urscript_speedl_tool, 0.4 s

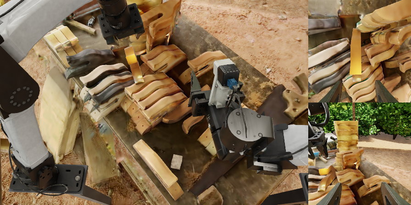R 114 417 298, -15 1 99, 99 -2 15, 62. L -84 457 452, 6 96 26, 95 -14 28, 54. Camera 657, -2 88 47, 100 2 0

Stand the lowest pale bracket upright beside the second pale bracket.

speedl(in_tool([0.000, 0.000, 0.000, 0.00, 0.00, 0.00]), a=5) # right
rq_move(81) # right
speedl(in_tool([0.028, -0.005, 0.138, -0.06, -0.05, 0.03]), a=5) # left
rq_move(104) # left
